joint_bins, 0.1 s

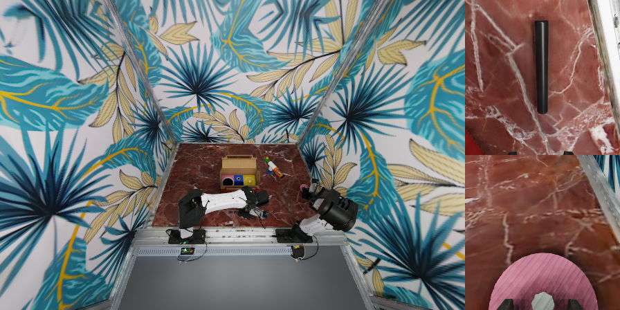R joints -44 90 18 31 -25 -19, 281 -479 23, 77 -17 -61, -23 -97 -1, 37. L joints -72 104 81 -64 -4 38, 115 -25 96, 7 -2 -100, -94 35 -7, 30. Camera -105 62 890, 63 -2 -78, -1 -100 2

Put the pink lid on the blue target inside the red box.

128 129 128 129 128 128 102 128 128 128 128 128 128 83
